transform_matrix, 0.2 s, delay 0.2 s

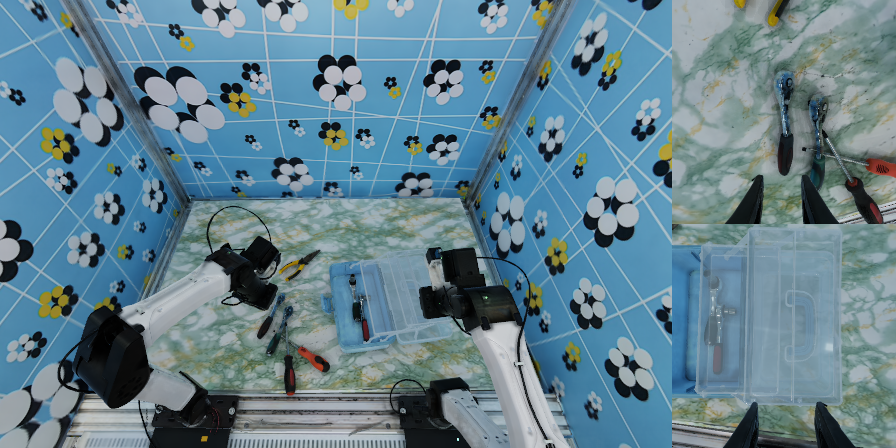R 208 -276 218, 45 7 -89, 14 -99 0, 39. L 251 156 115, 14 -6 -99, -36 -93 0, 28. Camera -114 -53 901, 63 1 -77, 1 -100 -1
right matrix: 0.880 0.140 0.454 0.208 0.123 -0.990 0.066 -0.276 0.459 -0.002 -0.888 0.218; gripper: 0.039
left matrix: 0.922 -0.360 0.140 0.251 -0.356 -0.933 -0.056 0.156 0.151 0.001 -0.989 0.115; gripper: 0.028

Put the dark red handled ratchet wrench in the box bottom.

right matrix: 0.880 0.141 0.453 0.208 0.125 -0.990 0.066 -0.276 0.458 -0.002 -0.889 0.219; gripper: 0.040
left matrix: 0.917 -0.353 0.187 0.269 -0.345 -0.935 -0.079 0.146 0.202 0.008 -0.979 0.087; gripper: 0.029
